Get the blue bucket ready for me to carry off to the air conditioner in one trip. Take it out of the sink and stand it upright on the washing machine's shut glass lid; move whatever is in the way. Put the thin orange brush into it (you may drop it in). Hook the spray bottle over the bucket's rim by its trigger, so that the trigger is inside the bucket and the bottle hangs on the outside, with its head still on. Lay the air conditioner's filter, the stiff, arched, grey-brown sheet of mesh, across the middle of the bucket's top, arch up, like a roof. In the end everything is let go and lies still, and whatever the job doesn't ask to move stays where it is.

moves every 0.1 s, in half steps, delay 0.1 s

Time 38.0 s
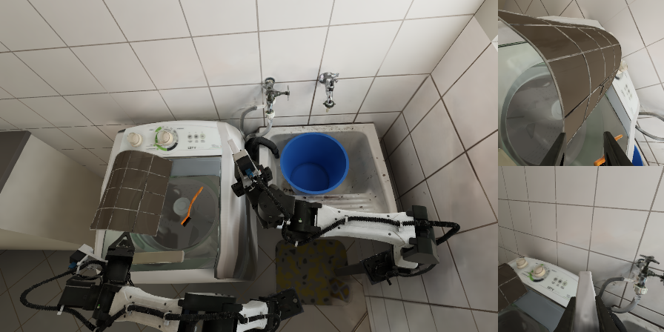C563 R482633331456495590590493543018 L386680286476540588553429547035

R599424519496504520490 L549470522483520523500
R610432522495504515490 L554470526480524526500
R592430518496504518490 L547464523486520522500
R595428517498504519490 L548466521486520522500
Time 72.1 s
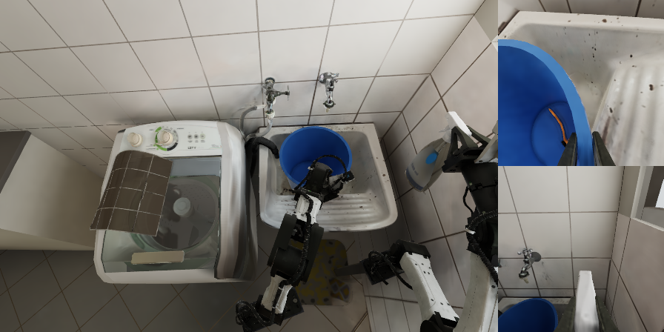C563 R610624333501500600600502499018 L564728340567561542537522410015

L504482517512500499490
L504482517512500499490
L504484517512500499490
L504484517512500499490
L502486516512500499490
L501488513509500500490
L500494509506500501490
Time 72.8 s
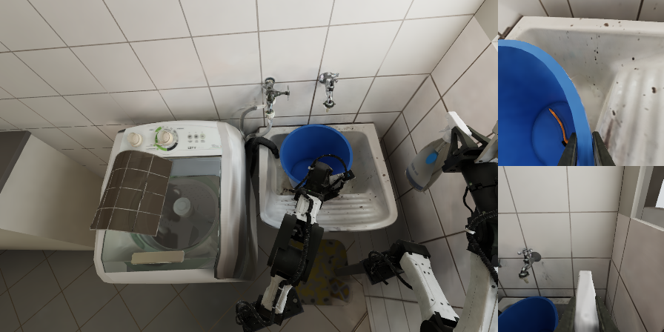C563 R610624333501500600600502499018 L564726342568559544537525410015

L499498506
hold
L497504501
L496504500
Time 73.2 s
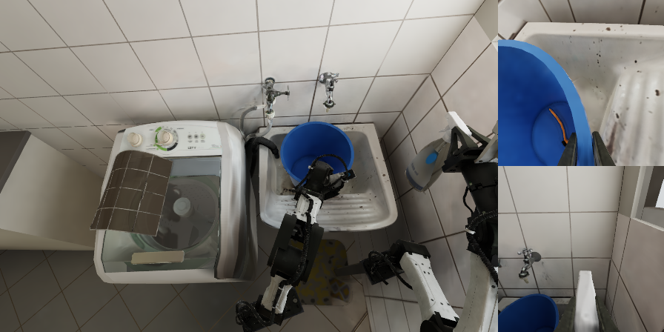C563 R610624333501500600600502499018 L565725343568558545536527411015

L497504501
L496504500
L495482487506496501490
L494460473513494501490
L495446456521490503490
L494442449525488502490
L502458444528488501490
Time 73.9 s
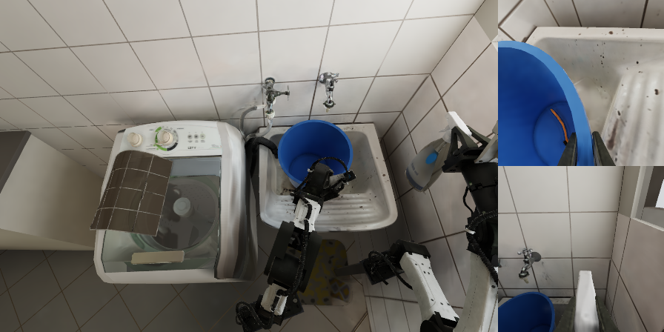C563 R610624333501500600600502499018 L562717339565554553539535415015

L505480443526488500490
L499494443524484500490
L493494442524480500490
L486466448522476499490
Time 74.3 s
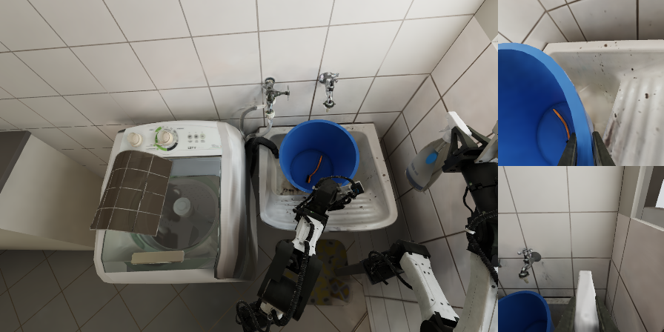C563 R610624333501500600600502499018 L563714330564547561541546421015

L481434454521474496490
L477410457513474495490
L473406458504474495490
L466414459494474499490
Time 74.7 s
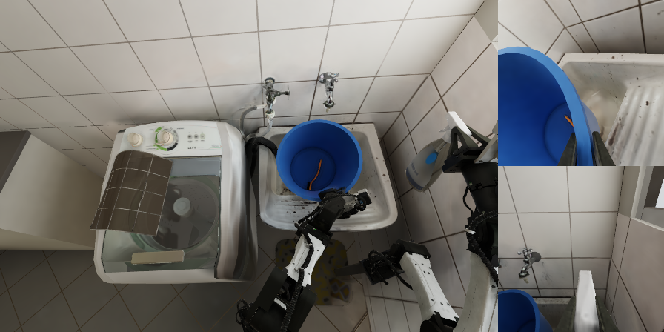C563 R610624333501500600600502499018 L562696324560534572550555433015

L463424460484474502490
L461422465477472503490
L460418467475472502490
L450418469474470504490
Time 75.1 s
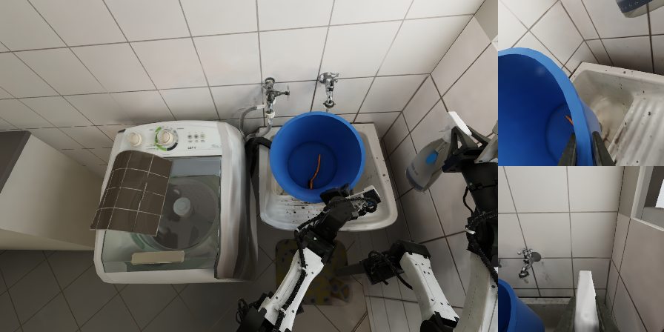C563 R610624333501500600600502499018 L558675319554533577558552437015

L443422471475470507490
L433432473473468508490
L426440474472466510490
L417448479472464510490
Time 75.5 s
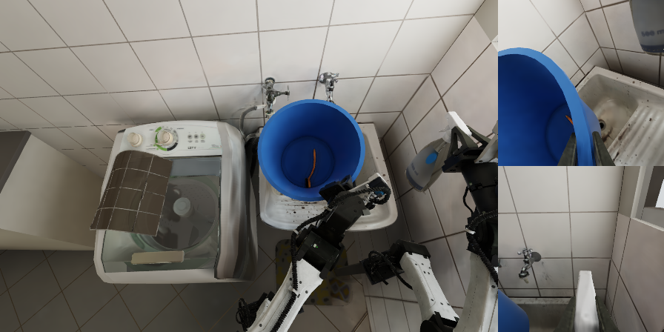C563 R610624333501500600600502499018 L551653316547533582567547443015

L407452483472462510490
L393460490472458510490
L378470499469454511490
L384498506467456510490
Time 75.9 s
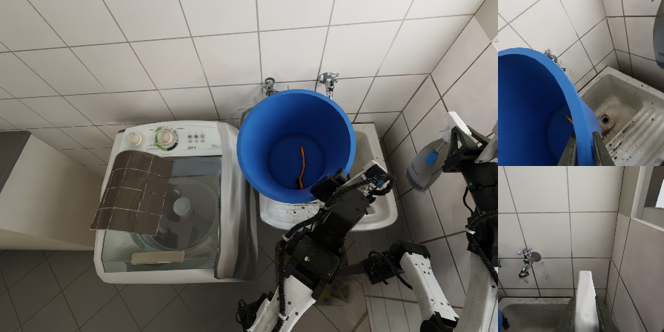C563 R610624333501500600600502499018 L538632313536533587577543453015

L397526512463460510490
L414548517460464511490
L420558519459468508490
L418552519461468505490
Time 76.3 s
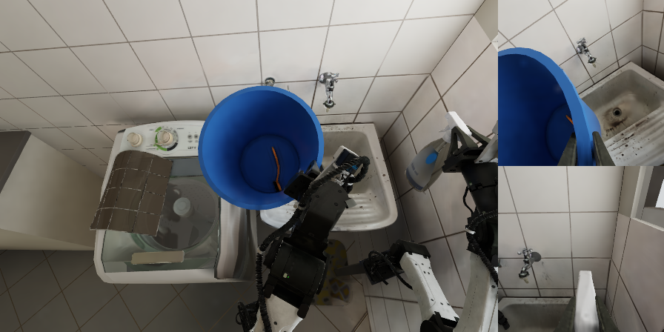C563 R610624333501500600600502499018 L521625313519537591585540465015

L417544516465470500490
L417542514468470499490
L421544516467472495490
L423550517467474495490
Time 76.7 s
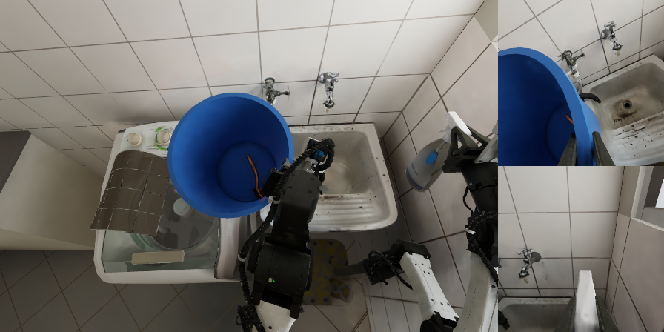C563 R610624333501500600600502499018 L505621313504541591590537479015

L421554520466474492490
L421558520466474492490
L421558520467476490490
L421562520468476488490
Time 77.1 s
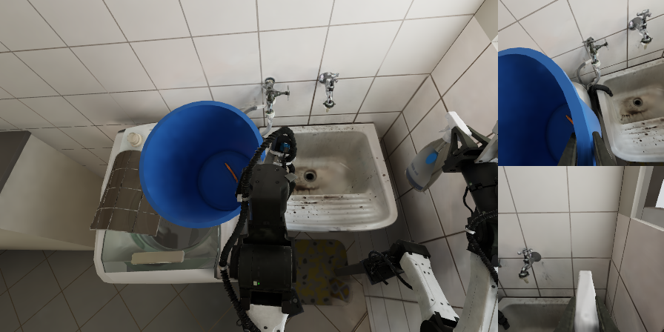C563 R610624333501500600600502499018 L490620314492544589594534492015

L420566518470476485490
L427568518471478485490
L448566519473484486490
L458566521475488487490
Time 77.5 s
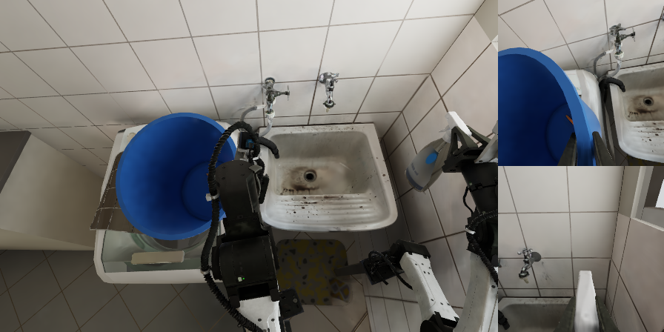C563 R610624333501500600600502499018 L477622313480548585595531504015

L464564522478490486490
L463562521478490486490
L464564523478490486490
L467566525478492486490
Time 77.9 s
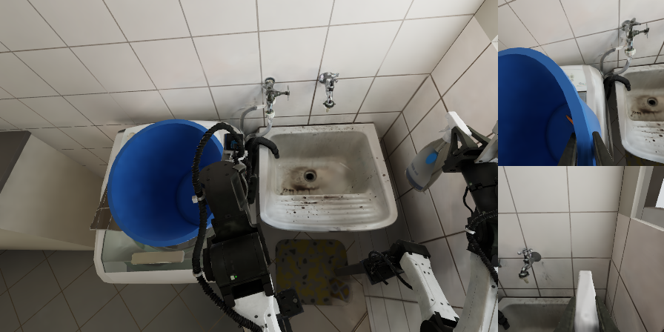C563 R610624333501500600600502499018 L471622312477549584595528509015

L472564525478492486490
L476564525478494486490
L475564526478494486490
L475566526478494486490
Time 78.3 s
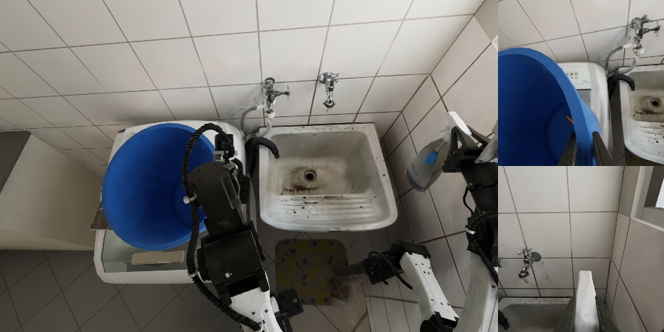C563 R610624333501500600600502499018 L468623312476550583596527512015

L476564525480494487490
L481560522480494487490
L485560524480496487490
L490560524480498487490
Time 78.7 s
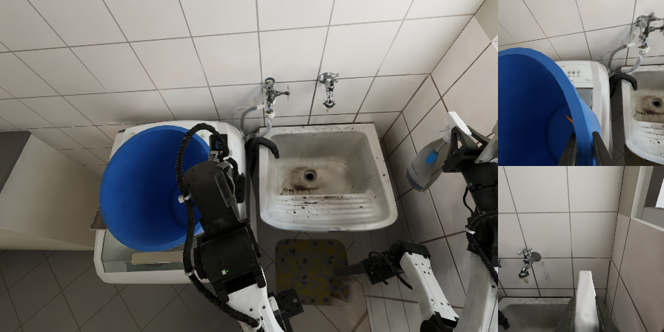C563 R610624333501500600600502499018 L466624312474551582595527513015

L490560524480498487490
L490560524480498487490
L490560524479498489490
L491556520481498489490
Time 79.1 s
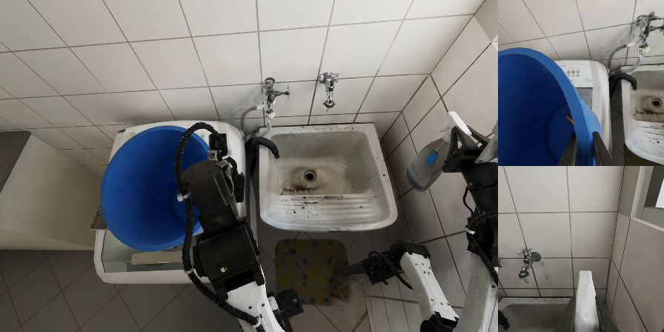C563 R610624333501500600600502499018 L466626314475553581596526513015

L495544511484498491490
L500526500492498494490
L502510495
L502502496
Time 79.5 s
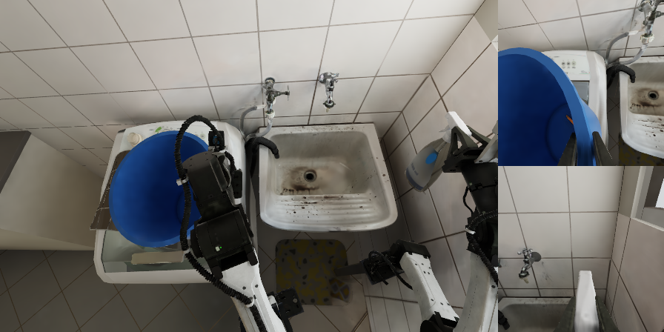C563 R610624333501500600600502499018 L465632316477560577597522512015

L502494495
L502492495
L502492495
L502492495
L502492495
L502492495
L502492495
L502492495
L502494496
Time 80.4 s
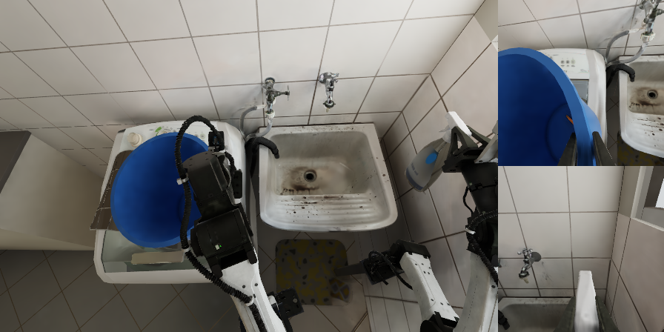C563 R610624333501500600600502499018 L465632315477560577597522512015

L501496498
hold
hold
hold
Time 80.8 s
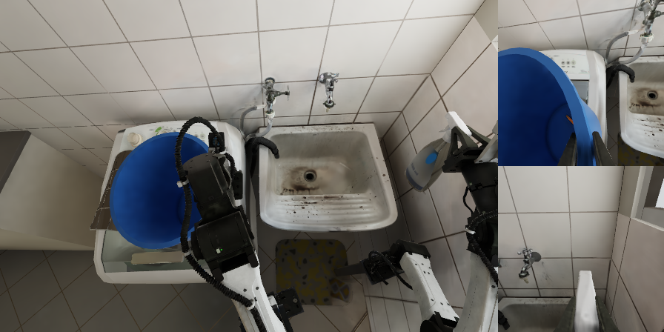C563 R610624333501500600600502499018 L465631315477559577597522512015

hold
L491508496498498505490
L482516492496498514490
L474522489496498518490
L467516490499496523490
L465512496501494522490
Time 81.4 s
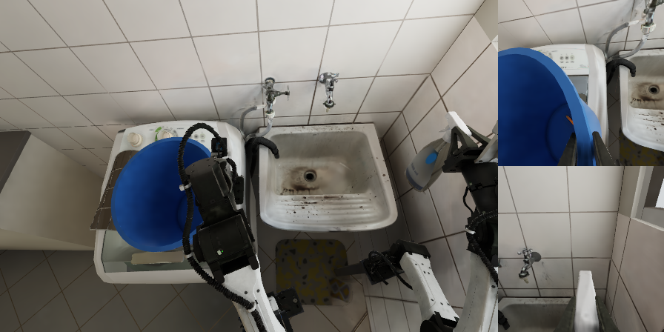C563 R610624333501500600600502499018 L465636312476561576596526510015

L469516502502494520490
L473512508504496517490
L474510508503496512490
L478508510502494510490
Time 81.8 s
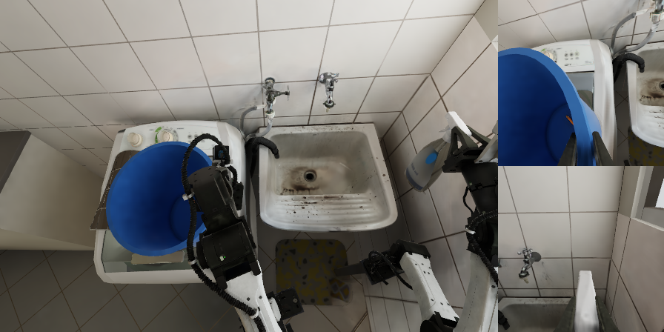C563 R610624333501500600600502499018 L463639311473560575595531510015

L480508511503494508490
L483506508501496507490
L486502507502496505490
L486500507500496504538
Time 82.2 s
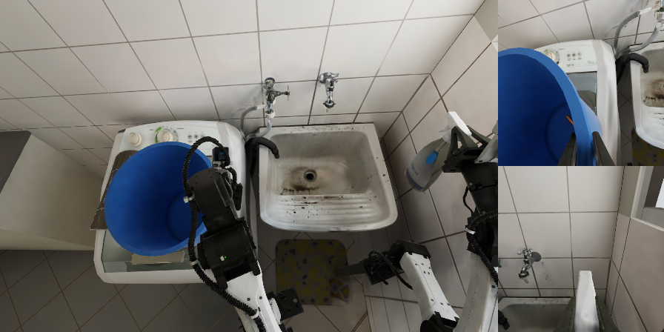C563 R610624333501500600600502499018 L462640311471559576594533511015

L486500507500496504538
L489504506499496502528
L493518501495496498500
L496524498492496494500
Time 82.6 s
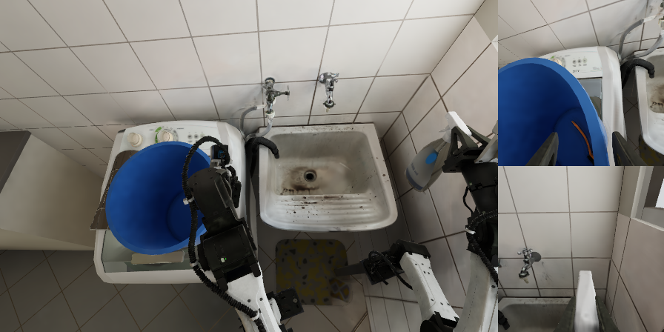C563 R610624333501500600600502499018 L461637313468554578592537513051

L498524499492498494500
R471488502499490497490 L501524498492498494500
R443476506495478496490 L503524499492500494500
R427466507493472495490 L503522499492500494500
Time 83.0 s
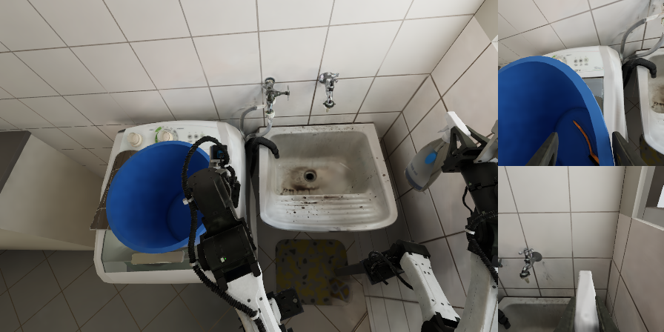C563 R605624334494500600600502506018 L460638313467554577592537513051

R431462507492476494490 L506502492501500498500
R433470508490478493490 L509482484510500502500
R433476508488478493490 L511466479519500506500
R435478504488480493490 L512442473529500508500
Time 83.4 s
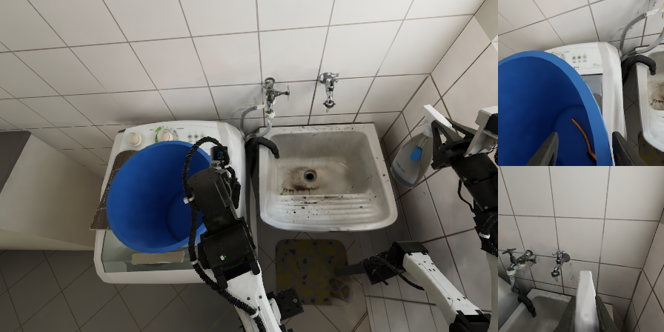C563 R591616335475502597597500525018 L461640311468556576592536512051

R434476502491480492490 L508420471536498512500
R431474498491480492490 L505414474540498513500
R457482499492488492490 L502434486531500509500
R458484497494490493490 L487442485530496502500
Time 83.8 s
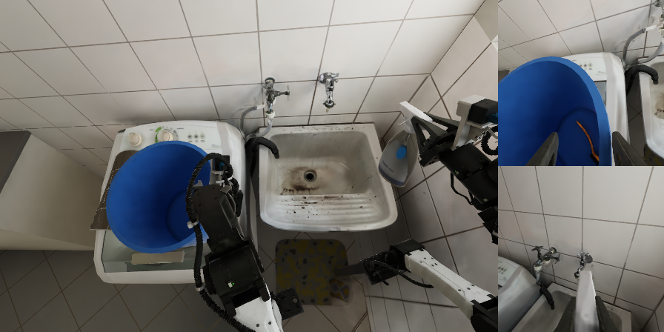C563 R577611335459506591591499541018 L461632306464544582590539519051

R450488495492488492490 L470442483532494497500
R430480491493482495490 L464438478536494492500
R451484496495488496490 L487442485533502495500
R455490498493492495490 L490442487534506493500
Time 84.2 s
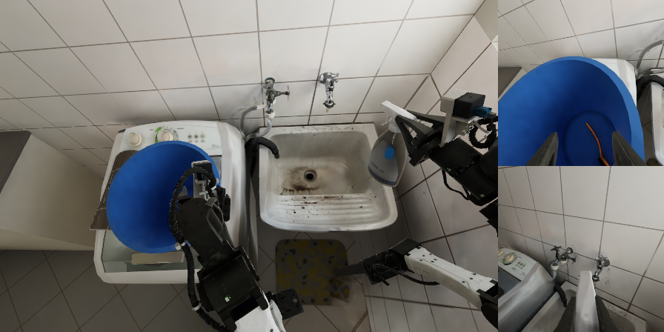C563 R566608333449508585586499552018 L452627302456537582589533532051

R448492495493492495490 L484446486533506488500
R429484487495486496490 L466448478535502485500
R453486488496490498490 L485454489529506489500
R458490491496494498490 L489458495529510489493
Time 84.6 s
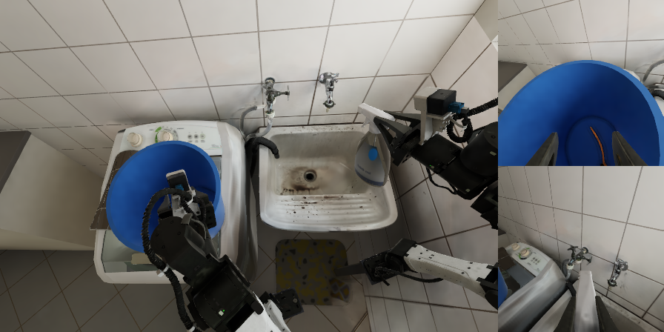C563 R554606332441512580580498560018 L444623297453531583588522542051

R450492485496494498490 L480462496530510487493
R430490476496490500490 L460462487531506485495
R449494487496494500490 L473470497524508489500
R455498489496498500490 L474478504523512486495
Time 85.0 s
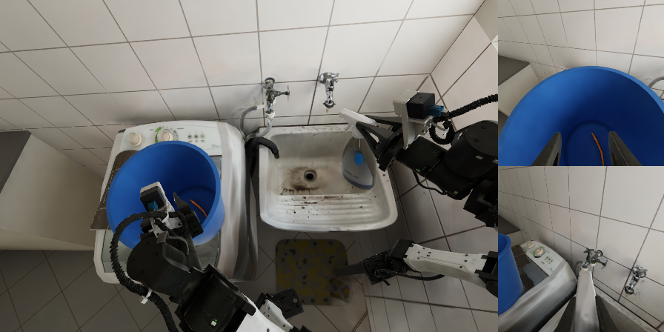C563 R543605328433513574574498567018 L437621292451526583587511548044

R452494485497498501490 L470478500526512485500
R435490474497494501490 L453478488528506482500
R451492483 L466482498523508486500
R454494486498498504490 L469484502523510486500
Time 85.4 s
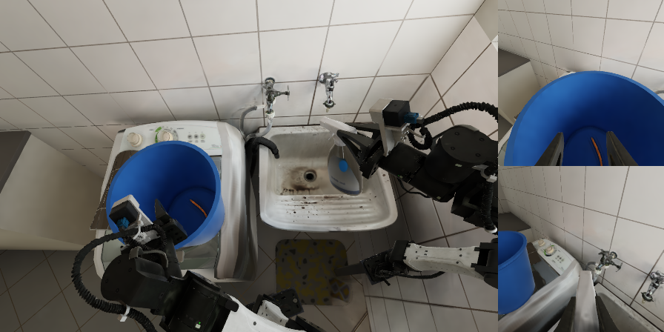C563 R532605323429514569570497572018 L429620289451523584586497551040

R450494480498498504490 L465484496524510484500
R436488472500494504490 L449486487525506483500
R448484479501496507490 L463488495521508487500
R448484484501498507490 L466490498522510485500
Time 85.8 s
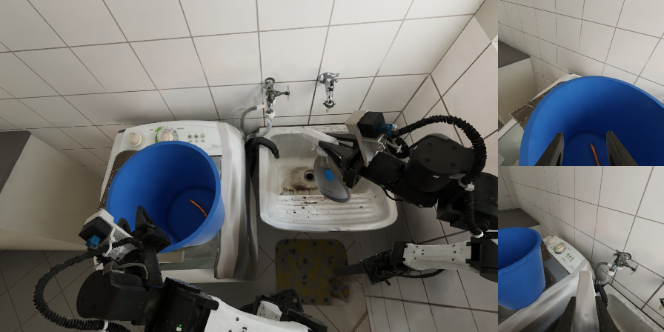C563 R522607318425517564565496576018 L421620285450520584583484553040

R445482480502498510490 L465488496523510486500
R431478472502496510490 L449492487525508483500
R446480479502498510490 L461496494519508486500
R447482481502498510490 L460500496520510485500
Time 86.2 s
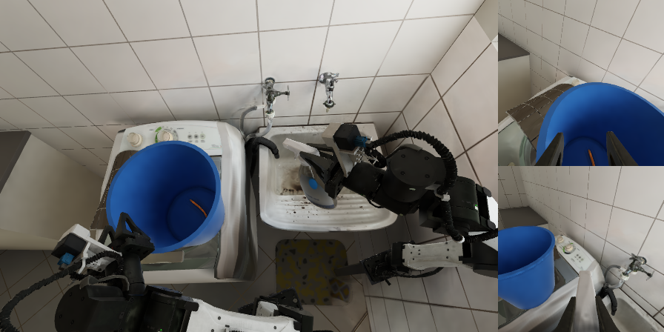C563 R512608313422517560560495580018 L413621282450516585580471553040

R444480478501498512490 L461500494522510484500
R431478468501496512490 L449502487525508483500
R443480475501496512490 L461502494519508486500
R444486478500498509490 L462506497520508485500
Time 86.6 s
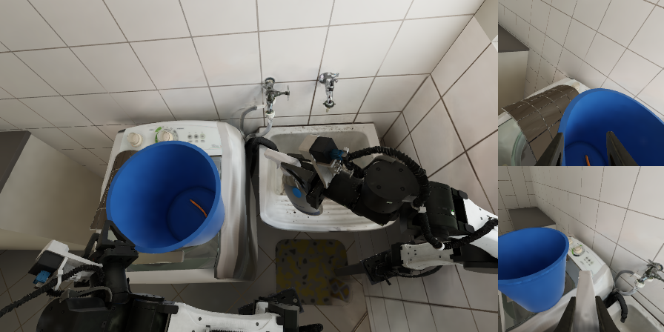C563 R502608307419516556556495583018 L405623278450514585575458551040

R442486477500498509490 L462508497520508485500
R430484470501496512490 L452514490523508482500
R444488473500496509490 L461512494517508486500
R443494475501496507490 L460518496518508484500
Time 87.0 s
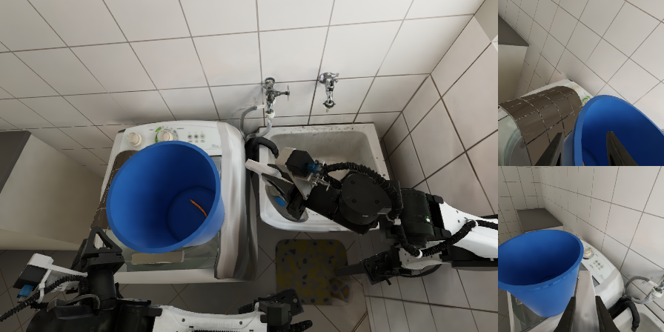C563 R493610302416516552552495585018 L398626276450511586569446548040

R441490474502496510490 L463520499520508485500
R428488464501494512490 L456526496521508481500
R445488472502496510490 L464522497517508486500
R441494474503496508490 L463526499518508484500
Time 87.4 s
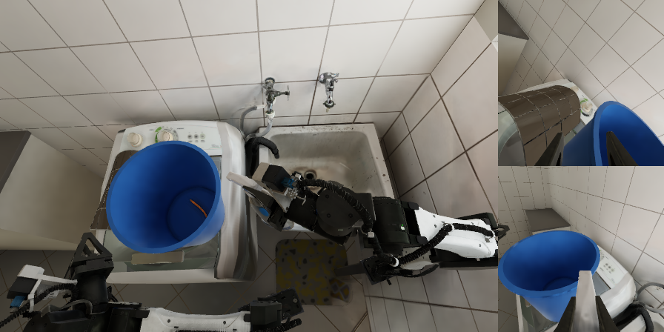C563 R483611297414515548548495588018 L391630274450509586562435543040

R441498474503496508490 L465532500518508484500
R427498466502494510490 L459540499521508481500
R444496473503496508490 L467532501517508486500
R441506474504494506490 L469538502517508486500
